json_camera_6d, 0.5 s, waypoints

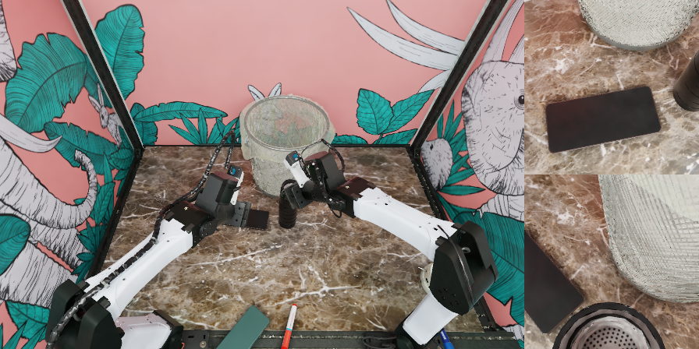R 92 42 872, -43 -1 90, 80 -46 38, 68. L -75 85 822, 24 -5 97, 94 26 -22, 68. Camera 890, 0 -64 -77
{"right": {"position": [0.092, 0.042, 0.872], "rotation": [-0.411, -0.888, -0.205, 0.804, -0.459, 0.378], "gripper": 0.068}, "left": {"position": [-0.075, 0.085, 0.822], "rotation": [0.238, -0.966, -0.105, 0.942, 0.255, -0.219], "gripper": 0.068}}

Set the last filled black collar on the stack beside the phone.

{"right": {"position": [0.126, 0.036, 0.794], "rotation": [-0.407, -0.888, -0.214, 0.804, -0.459, 0.377], "gripper": 0.068}, "left": {"position": [-0.075, 0.085, 0.822], "rotation": [0.238, -0.966, -0.105, 0.942, 0.255, -0.217], "gripper": 0.068}}
